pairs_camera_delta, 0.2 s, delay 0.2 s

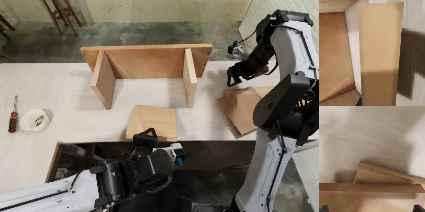R 319 -101 601, -4 45 89, 92 -34 21, 87. L -28 92 505, 18 -46 87, -7 87 48, 21. Camera 578, -1 -48 -88

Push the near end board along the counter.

R: position x=+1 y=+5 z=+15 rotation rx=-1.4 ry=+2.0 rz=-0.3 grip=+1 | L: position x=+2 y=-7 z=-7 rotation rx=+0.9 ry=+0.6 rz=-0.8 grip=-21
